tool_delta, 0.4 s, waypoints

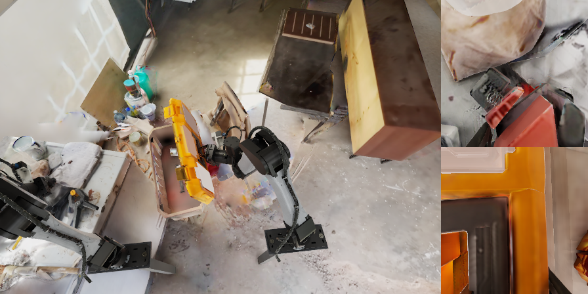R -110 904 490, -93 25 27, 28 95 10, 52. L -717 884 325, -18 90 40, 87 -4 48, 48. Camera 916, -1 87 50, 100 2 0

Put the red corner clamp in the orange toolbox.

R500500500500500500460 L507511459497495498493
